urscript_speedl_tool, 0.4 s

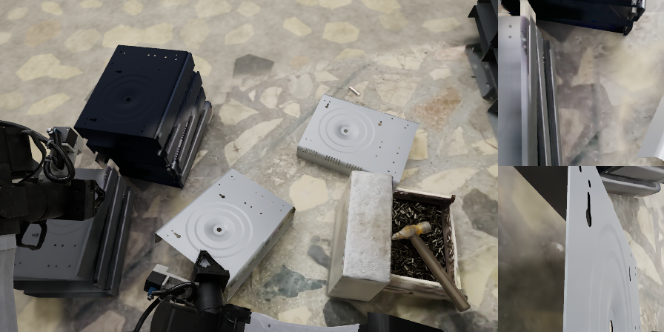R -154 725 183, -23 47 85, 37 -77 52, 14. L -339 556 260, 4 88 47, 100 -1 -8, 47. Camera 862, -7 87 48, 100 8 0

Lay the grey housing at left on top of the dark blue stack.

speedl(in_tool([0.004, 0.110, -0.003, 0.01, 0.01, 0.01]), a=5) # right
rq_move(255) # right
speedl(in_tool([-0.012, 0.061, -0.045, -0.18, 0.36, 0.25]), a=5) # left
rq_move(139) # left
